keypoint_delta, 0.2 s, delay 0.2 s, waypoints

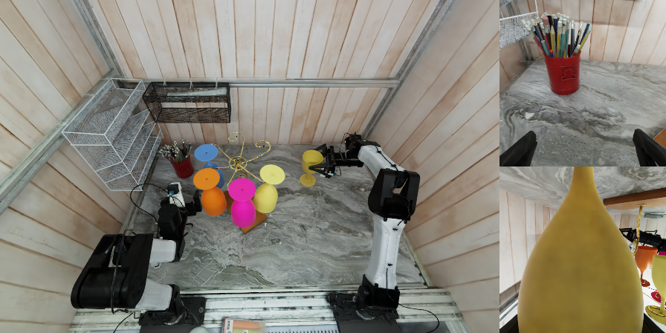R 263 635 557, -97 21 15, -15 2 -99, 82. L -259 684 419, -7 23 97, 99 -6 9, 93. Camera 801, 0 77 63, 100 0 0

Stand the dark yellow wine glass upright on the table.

R501504499497491492499486503 L500500500
